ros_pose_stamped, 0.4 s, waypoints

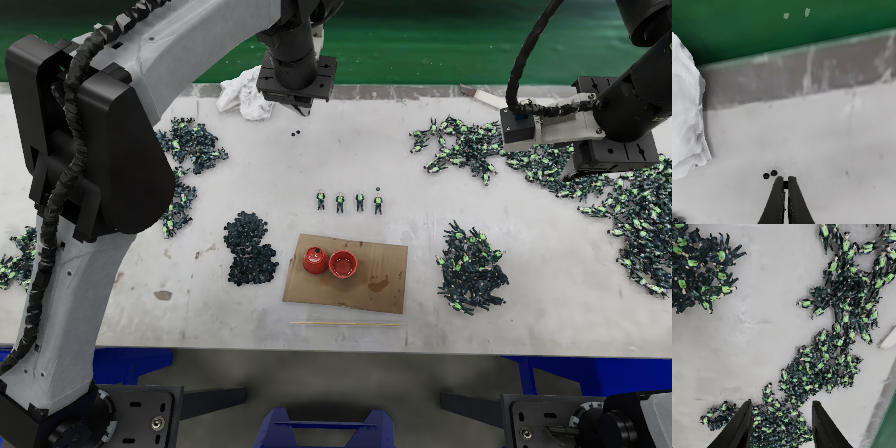R 313 -273 123, 5 5 -100, 100 2 6, 43. L 447 63 42, 8 -3 -100, -17 -99 1, 5. Camera 58 -4 548, 36 3 -93, 2 -100 -2
right_pose: {position: {x: 0.3131, y: -0.2726, z: 0.1233}, orientation: {x: 0.699, y: 0.714, z: 0.038, w: 0.001}}
right_gripper: {position: 0.0433}
left_pose: {position: {x: 0.4471, y: 0.0631, z: 0.0416}, orientation: {x: 0.995, y: -0.085, z: 0.043, w: 0.010}}
left_gripper: {position: 0.0052}

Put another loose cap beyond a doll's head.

right_pose: {position: {x: 0.3129, y: -0.2726, z: 0.1234}, orientation: {x: 0.699, y: 0.714, z: 0.038, w: 0.000}}
right_gripper: {position: 0.0430}
left_pose: {position: {x: 0.3636, y: -0.0095, z: 0.0584}, orientation: {x: 0.999, y: -0.018, z: 0.041, w: 0.018}}
left_gripper: {position: 0.0006}
